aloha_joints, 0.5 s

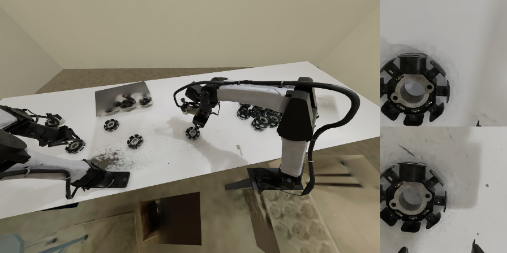R joints 52 123 104 -63 -1 -14, 274 -44 85, 6 14 -99, 91 -41 0, 48. L joints 55 84 53 -49 7 28, 175 618 79, 20 9 -97, 44 -90 1, 46. Camera -61 1 573, 54 1 -84, 0 -100 -1
[0.957, 1.462, 0.934, -0.854, 0.118, 0.493, 0.50, 0.899, 2.139, 1.810, -1.098, -0.026, -0.246, 0.52]

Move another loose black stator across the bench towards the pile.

[0.973, 1.548, 0.892, -0.722, 0.119, 0.505, 0.51, 0.924, 2.207, 1.832, -1.052, -0.022, -0.222, 0.52]
